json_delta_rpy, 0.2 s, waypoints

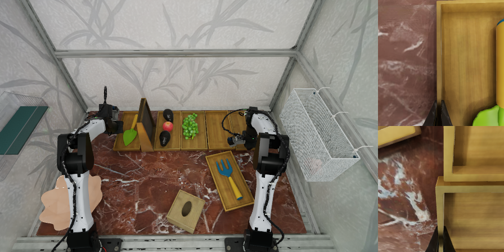R 447 -379 22, -1 -12 -99, 100 0 -1, 5. L 584 333 22, 55 0 -83, 1 -100 0, 5. Camera -122 -61 886, 64 0 -77, -1 -100 0

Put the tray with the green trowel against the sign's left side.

{"right": {"position": {"x": 1.5, "y": -0.5, "z": 0.2}, "rotation": {"roll": 0.0, "pitch": 0.0, "yaw": -0.1}, "grip": 0.43}, "left": {"position": {"x": 0.9, "y": -0.5, "z": 1.5}, "rotation": {"roll": -0.3, "pitch": -0.9, "yaw": 0.3}, "grip": 0.43}}
